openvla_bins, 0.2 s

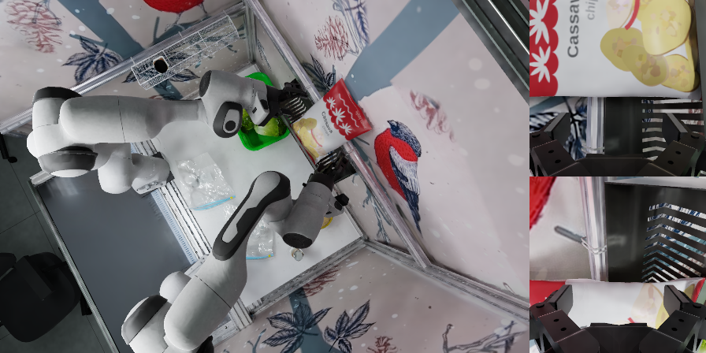R 225 -55 740, 45 -66 61, -50 38 78, 85. L 112 -249 762, 83 -1 55, -51 38 77, 85. Camera 1177, 0 -9 -100

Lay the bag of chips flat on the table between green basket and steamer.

133 127 132 128 128 128 255 134 126 132 128 128 128 255
